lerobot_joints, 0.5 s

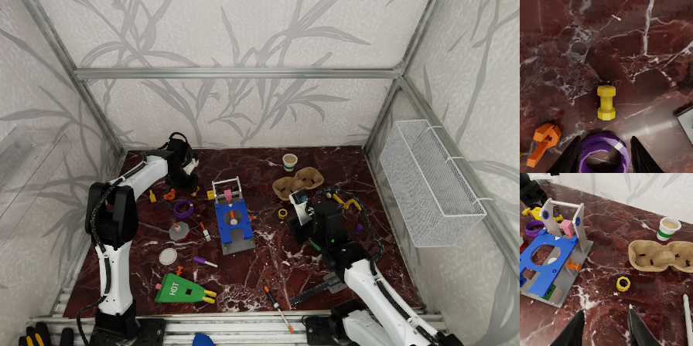R joints 19 53 31 -11 -10 -6, 286 -176 178, 73 44 -53, 51 -86 0, 42. L joints -11 126 102 -51 2 7, 477 200 66, 25 -9 -96, -32 -95 0, 46. Camera -121 -72 892, 63 0 -78, -1 -100 0
{"right_j1.pos": 19.1, "right_j2.pos": 52.5, "right_j3.pos": 31.2, "right_j4.pos": -11.3, "right_j5.pos": -10.2, "right_j6.pos": -6.2, "right_grip.pos": 45, "left_j1.pos": -10.9, "left_j2.pos": 125.7, "left_j3.pos": 102.0, "left_j4.pos": -50.6, "left_j5.pos": 2.1, "left_j6.pos": 7.2, "left_grip.pos": 49}

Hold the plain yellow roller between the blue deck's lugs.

{"right_j1.pos": -4.2, "right_j2.pos": 52.1, "right_j3.pos": 34.2, "right_j4.pos": -21.0, "right_j5.pos": -36.6, "right_j6.pos": -26.0, "right_grip.pos": 44, "left_j1.pos": -11.0, "left_j2.pos": 126.1, "left_j3.pos": 102.0, "left_j4.pos": -50.8, "left_j5.pos": 1.8, "left_j6.pos": 7.1, "left_grip.pos": 50}
